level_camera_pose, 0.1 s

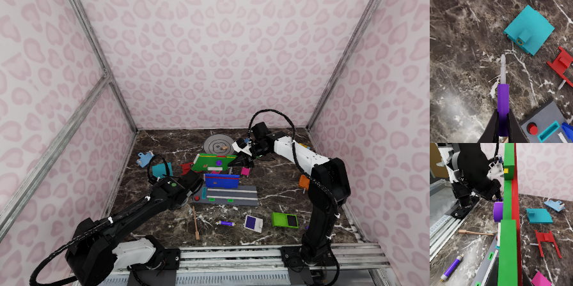R 60 649 452, -91 31 -28, -29 -1 96, 10. L -191 748 354, -37 82 44, 54 -19 82, 11. Camera 874, 0 75 66, 100 0 0
R515662363409531472471499596010 L452687339463582544554481582011

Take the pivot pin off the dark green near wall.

R515663363410534473470498595000 L440699339461586532553493585000
